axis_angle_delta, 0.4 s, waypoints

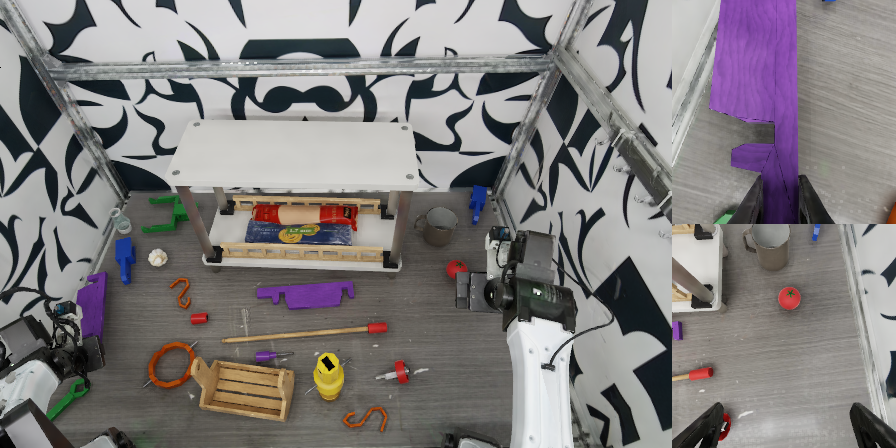R 271 -363 227, 57 -6 -82, -10 -100 1, 92. L 229 446 52, 53 15 -83, 30 -95 2, 24. Camera -110 -83 889, 63 0 -77, -1 -100 -1

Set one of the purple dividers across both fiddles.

right position: 0.0 0.0 0.0; rotation: -0.03 -0.52 -0.85 0.1; gripper: 9.2
left position: 0.8 0.8 1.3; rotation: 0.69 -0.72 0.00 2.7; gripper: 0.0
